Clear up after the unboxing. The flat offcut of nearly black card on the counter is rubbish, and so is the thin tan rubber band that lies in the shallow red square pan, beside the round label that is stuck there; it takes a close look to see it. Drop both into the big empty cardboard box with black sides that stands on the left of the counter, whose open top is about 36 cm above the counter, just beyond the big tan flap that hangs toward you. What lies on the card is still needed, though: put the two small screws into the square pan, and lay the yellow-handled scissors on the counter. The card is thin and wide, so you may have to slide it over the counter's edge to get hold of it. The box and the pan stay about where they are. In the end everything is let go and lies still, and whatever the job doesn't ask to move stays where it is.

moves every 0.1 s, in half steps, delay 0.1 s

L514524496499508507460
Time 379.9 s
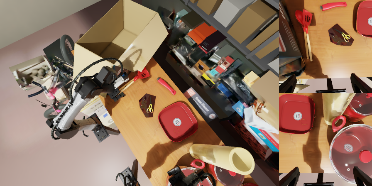C571 R554684208538589526558498419093 L473685319541587528556500417093

L528548495497518513460
L541572492497526519460
L546582495496530520476
L542572497499528520485
L543566499500528518500
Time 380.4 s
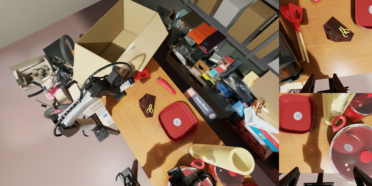C571 R554684208538589526558498419093 L478696317536591519545501410032

L544568498500530518500
L539568497500528518500
L541574495499530520500
L541574495499530520500
L538570495500528518500
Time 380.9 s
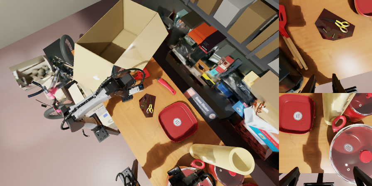C571 R554684208538589526558498419093 L487709316528595511527503404030

L538574493499530520500
L538574493499530520500
L538570493499530520500
L536574491497530521500
L536576491497530521500
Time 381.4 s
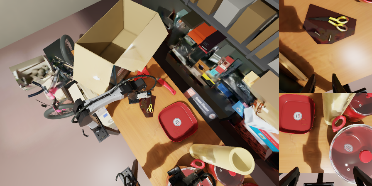C571 R554684208538589526558498419093 L496724314517598505509503400030

L535568493497530519500
L539564494499530517500
L539556497500528516500
L537550497500526516500
L527542496498522514500
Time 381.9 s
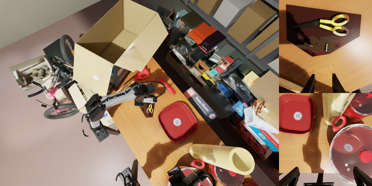C571 R554684208538589526558498419093 L503739313506600501491501400030

L515536497499516510500
L507528498499510507500
L503526497500506506500
L498526496499506507500
L495530493498506509500
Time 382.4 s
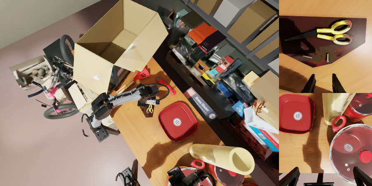C571 R554684208538589526558498419093 L507745313504600501483501401030

L492532491497504510500
L489534491497504510500
L488532490497504510500
L488528490497504510500
L488522490496504507500
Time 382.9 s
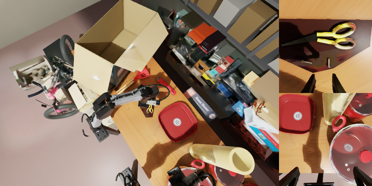C571 R554684208538589526558498419093 L508748314503600501482501402030

L488516490496504507500
L488514490496502507500
L487510491498502509500
L487510491498502509500
L487510491497502510500
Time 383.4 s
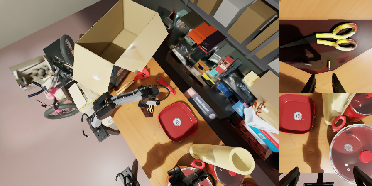C571 R554684208538589526558498419093 L508750314503600501481502402030

L488510490495502509500
L488510490495502509500
L487510491495502509500
L487510491498502509500
L487510491498502509500
L487510491497502510500
L487510491495502509500
L488510490495502509500
L486510488497502510500
L487510491497502510500
L487510491497502510500
L487510491495502509500
L487510491495502509500
L487510491498502509500
L487508491498502509500
L487508491497500510500
L487508491495502509500
L488508490495502509500
L487508491496502507500
L486522483498498509500
L482536474498496509500
L482546474497496510500
L487546478496496507500
L493542489499496504500
L491542492498496506500
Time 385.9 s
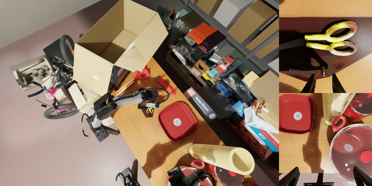C571 R554684208538589526558498419093 L507755311502600501481501402030

L491540492496498507500
L491530492496498507500
L489528491498498506500
L488532492496498507500
L487538491496498507500
L487544491496498507500
L487546491496498507500
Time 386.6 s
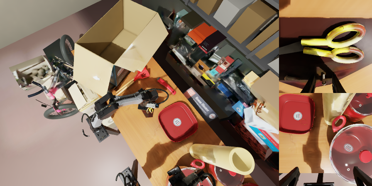C571 R554684208538589526558498419093 L508758311502600501482501402030

L487544491496498507500
L487544491495498509500
L487544491495498509500
L487544491495498509500
L487546491495498509469
L487544491495498509469
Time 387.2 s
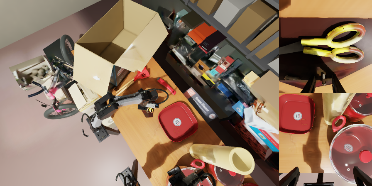C571 R554684208538589526558498419093 L508758311503600500482501402021

L487544494498498509488
L482544493498498512500
L482544493498498512500
L482542493498498512500
L482542493497498510496
L482544493497498510496
L482542493497498510496
L482542493497498510496
L482542493497498510496
L482542493498498512496
L482544493498498512496
L482542493497498510496
L482512493497498510496
L482480493497498510496
L491438489497494510496
L503398487498492506496
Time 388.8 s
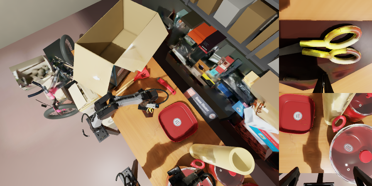C571 R554684208538589526558498419093 L508757310503600500482501402005

L532404478496482499496
L545430462495474496496
L547460454493470496496
L553482450488466495496
L560498454487462494496
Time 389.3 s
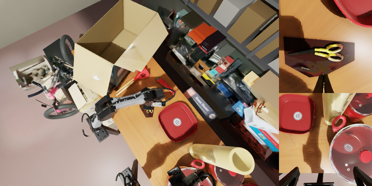C571 R554684208538589526558498419093 L519743308511599503491504400005

L561504460488462495496
L567502458488462492496
L575496458491462489496
L573496460491464489496
L575496461491462489496
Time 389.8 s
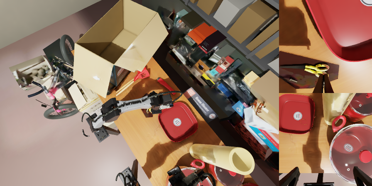C571 R554684208538589526558498419093 L533742301518598502511500401005

L578498464491462489496
L574500466491462489496
L568518466492466491496
L564538468494466492496
L560546472495470493496
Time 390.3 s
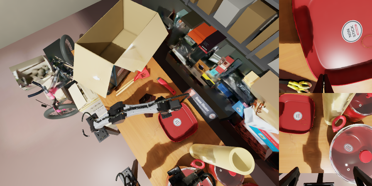C571 R554684208538589526558498419093 L549741294527596503529494405005

L550566482497478495496
L537576490500484497496
L523562498500490500496
L510556501502492501496
L502548501502494504496
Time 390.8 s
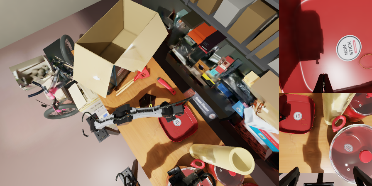C571 R554684208538589526558498419093 L557751290531595503538491408005

L498544499
L498542499
L494538498500498506520
L493534496500498506520
L494526498500498506515
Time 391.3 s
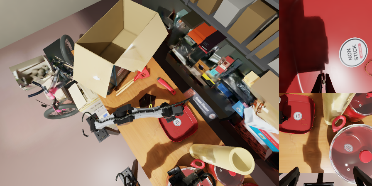C571 R554684208538589526558498419093 L558755291532595504539491408016

L493524496500498506500
L487488500500498506500
L480456502500498506500
L456424518499492510506
L440388533498486509506
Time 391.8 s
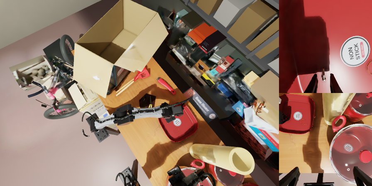C571 R554684208538589526558498419093 L557755291530595503539491409024

L427398546497478510500
L418420559495470512500
L410456565494466513500
L424488543494474516500
L422502539494474519500
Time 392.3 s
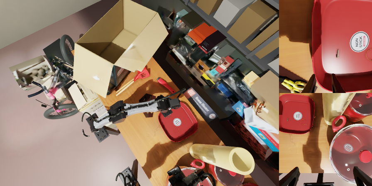C571 R554684208538589526558498419093 L546742299525597505551491415029

L427498540493474518500
L416494549493470518500
L433484542495474512500
L430482543495474512500
L427484540495474512500
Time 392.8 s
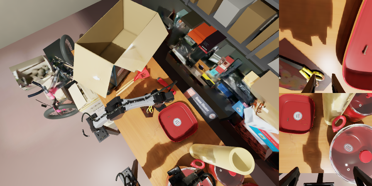C571 R554684208538589526558498419093 L534745308515599504564493424029

L415488548494470516500
L429488537494474513500
L428488541494474513500
L428488536494474513500
L425488533494474516500
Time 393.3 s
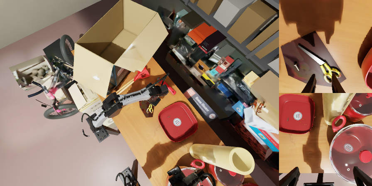C571 R554684208538589526558498419093 L523746317509600503575495434029

L427488533493476515500
L445486519495482512500
L455496506497488510500
L463502500498490509500
L467506501498492509500
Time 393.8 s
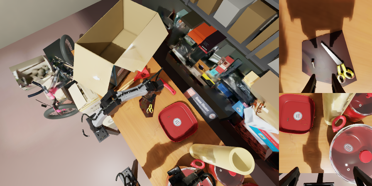C571 R554684208538589526558498419093 L515748322503600501582498443029

L472504508499492504500
L477502512500492503500
L477504509499492504500
L479502509499492504500
L479502506499492504500
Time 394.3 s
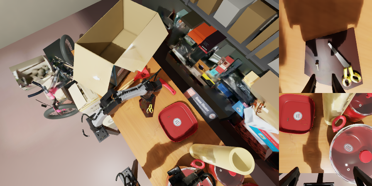C571 R554684208538589526558498419093 L513751323501600500584499445029

L478504505500494506500
L480502502500494506500
L483496501499496504500
L485492503499496504500
L483492501499496504500
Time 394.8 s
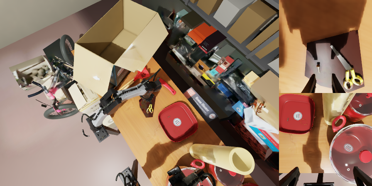C571 R554684208538589526558498419093 L512752324501600500584499446029

L483492501499496504500
L483492501500496506500
L483492501499496504500
L483492501500496506500
L483492501500496506500
L483492501499496504500
L483492501499496504500
L483492501500496506500
L483492501500496506500
L483492501499496504500
L483494501499496504500
L483492501500496506500
L483492501500496506500
L482492500500496506500
L482492500499496504500
L482492500500496506500
L482492500500496506500
L483492501500496506500
L483492501500496506500
L483492501500496506500
L483492501500496506500
L473504498499492504500
L464518493499490504500
L467528493499490504500
L484530500503492500500
L500526506504496495500
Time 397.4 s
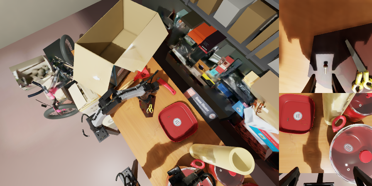C571 R554684208538589526558498419093 L507757322498600498586501449029

L504524508504498495500
L502524507
L502524507
L500530506
L500536506
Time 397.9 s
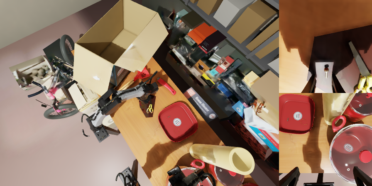C571 R554684208538589526558498419093 L507758322499600499586500450029

L500542506
L500548506
L500550506
L500550506
L500550506
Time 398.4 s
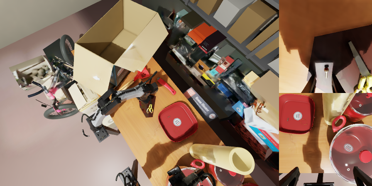C571 R554684208538589526558498419093 L507758322500600499586500450029

L500550506
L500550506
L500550506500498503471
L500550506500498503471
L499550502497498503488
L497548497496498505500
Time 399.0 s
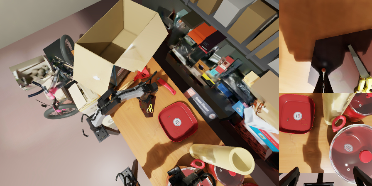C571 R554684208538589526558498419093 L507758323501600502586500450004

L497548497496498505500
L497548497496498505500
L497548497496498505496
L497548497496498505496
L497548497496498505496
L497548497496498505496
L497548497496498505496
L497548497496498505496
L497548497496498505496
L497548497496498505496
L497514497496498505496
L497480497496498505496
L506438490495502503496
L517396483497506500496
L535410462498512496496
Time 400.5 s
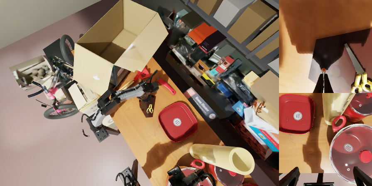C571 R554684208538589526558498419093 L509754324501600502587500450004

L542438438498520496496
L550466419498524496496
L542480436497520497496
L547482445498518493496
L555486447499520492496
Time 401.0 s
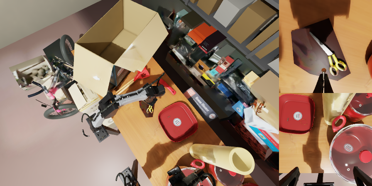C571 R554684208538589526558498419093 L518744314506600503580497440004

L563490441501524490496
L555498447501520493496
L559506443500522494496
L562510445500522494496
L573508442501526490496
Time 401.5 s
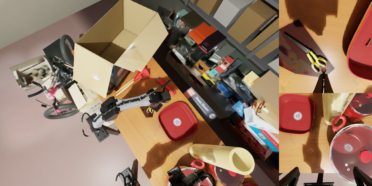C571 R554684208538589526558498419093 L528741305512599505573494431004

L558508450501522493496
L561506447501524493496
L564504447502524491496
L572506440502528491496
L555508447501524493496
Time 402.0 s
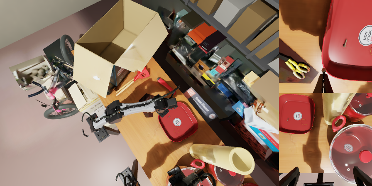C571 R554684208538589526558498419093 L540739296520598505563491423004

L555520447501524496496
L557532446501522496496
L567538439502524494496
L550536451501520496496
L538554461500516497496
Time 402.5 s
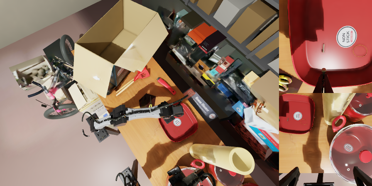C571 R554684208538589526558498419093 L551742286525597503552490415004

L528570476500510497496
L527578481500506497496
L519580484
L515570489
L513556490
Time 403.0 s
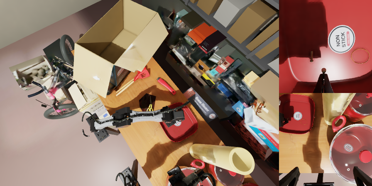C571 R554684208538589526558498419093 L554751283526597503548490413004

L511550491
L508542491500504500521
L505536488500504503521
L503530490500504503515
L503526490
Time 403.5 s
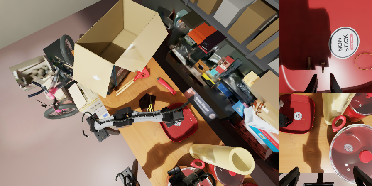C571 R554684208538589526558498419093 L555755283527596503548489413023

L503498490
L502470488
L517460477504516498536
L526462467507530495536
L529488456511540493519
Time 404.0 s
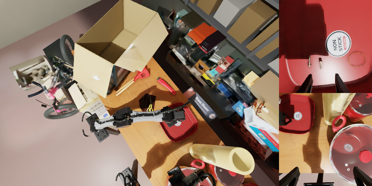C571 R554684208538589526558498419093 L558748282530595503546488412049

L531510451514546493500
L536526452515548495500
L542528457516548490500
L537524469512538492500
L536516473512534489500
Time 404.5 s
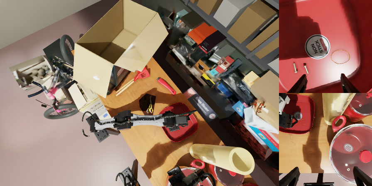C571 R554684208538589526558498419093 L563747274535594501522493403059

L536514476509530489500
L536514473508528488500
L535516472508526491500
L528516476505520494500
L525516477505520494500
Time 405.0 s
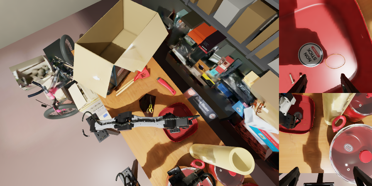C571 R554684208538589526558498419093 L567747272540592501508497400059

L525514477504520493500
L526514475504522493500
L526516472504522493500
L524516475502518494500
L521516478501512496500
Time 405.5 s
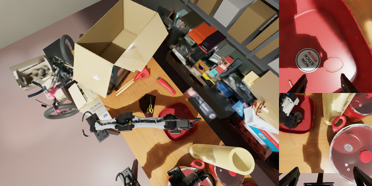C571 R554684208538589526558498419093 L569748270542591500500500400059

L518512481501510496500
L517512483498508496500
L514512483498508496500
L514512483498506496500
L513514482500506497500
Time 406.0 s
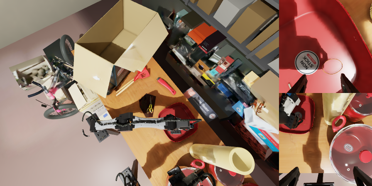C571 R554684208538589526558498419093 L570748270543590500498501400059

L511514483498506499500
L510514482498506499500
L509514484498506499500
L510514485498506499500
L510514485498506499500
L510514485498506499500
L510514485498506499500
L510514485498506499500
L510514485498506499500
L508510488
L506502492
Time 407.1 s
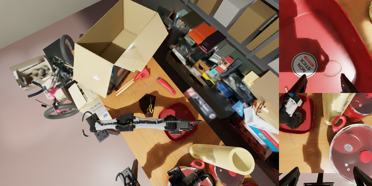C571 R554684208538589526558498419093 L570750269543590499496501400059

L505496497
L504496498
L504496498
L504496498
L503496497
L504496498
L503496497
L499512486498498499508
L494528476498496499508
L491544474
L490546478500494500500
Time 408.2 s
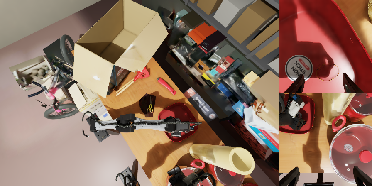C571 R554684208538589526558498419093 L570753266543590498494501400066

L501528490500492494500
L506522502501492493500
L498530506498494499500
L489530507500494503500
L482536506499494507500
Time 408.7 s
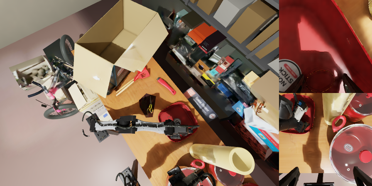C571 R554684208538589526558498419093 L572757263547588498495501400066

L479544506499494510500
L476548506499496510500
L472554505500496513500
L471560507498496514500
L466562506500496518500
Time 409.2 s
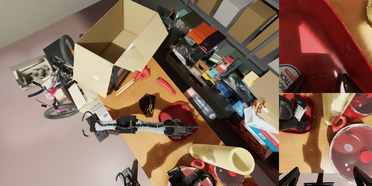C571 R554684208538589526558498419093 L574757263551586499496501400066

L464562506500496518500
L462562507500496518500
L462562507500496518500
L459562508500496521500
L458564506500496521460
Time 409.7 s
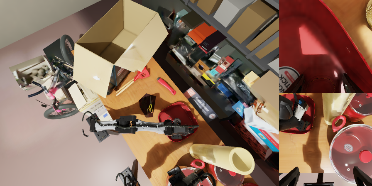C571 R554684208538589526558498419093 L575757263553585498496501400066

L458564506500496521460
L457564508501496524460
L455564506501496524472
L455562506501496524482
L455562504499496523500
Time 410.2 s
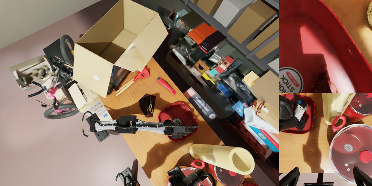C571 R554684208538589526558498419093 L575757264553584500496502400000

L455562504498498524500
L455562504498498524500
L455562504498498524500
L455562504498498524500
L455562504499498523500
L455562504499498523500
L455562504498498524500
L455564504498496524500
L455564504498498524500
L455562504498498524500
L467538501499498517540
L480514502499498510540
L486478504501498508540
L491444508502498507528
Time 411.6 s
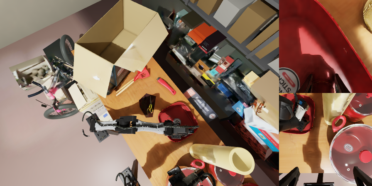C571 R554684208538589526558498419093 L575757262553585498495501400042

L487446510502498507521
L484460510501500508507
L468488513501498517500
L467488511501500517500
L472484508501500514500
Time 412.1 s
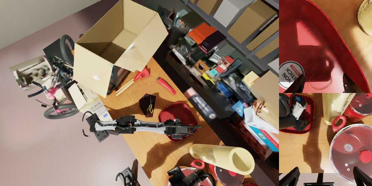C571 R554684208538589526558498419093 L573751262549587498495501400066

L478494507501500511500
L482496506501500508500
L489496507
L492496506
L495496506
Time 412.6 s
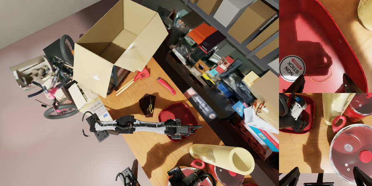C571 R554684208538589526558498419093 L571750263545589498494501400066

L495494506
L496494507
L498494506
L496494505
L496494505
L496494505
L498494506
L498494506
L498494506
L497494503
L497496503
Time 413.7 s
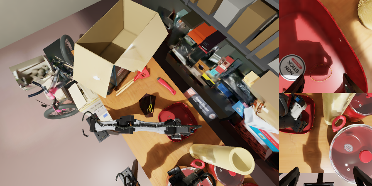C571 R554684208538589526558498419093 L571750263544590498494501400066

L497496503
L498496506
L498496506
L497496503
L497496503
L497494503
L496496505
L497496503
L497496503
L496510507500498503500
L495524512500498506500
L492536512501498508500
L490546512501498511500
L487548512500498513500
L486544514500498513500
L484538513501498511500
L481534513501498511500
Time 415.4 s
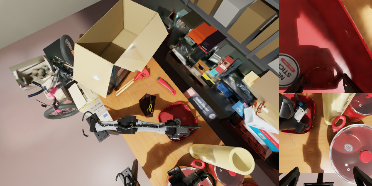C571 R554684208538589526558498419093 L569757263539592498494501400066

L476540513501498514500
L473546514500498516500
L468552513500498518500
L468552513500498518500
L466556513500498521500
L463562513500498521500
L460566513501498524500
L457570513501498524500
L457570513501498524500
L459570515501498524500
L459570515501498524500
L457570513501498524500
L457568513501498524500
L459570515501498524500
L457570513501498524500
L459568515501498524500
L457570513501498524495
L459570515501498524495
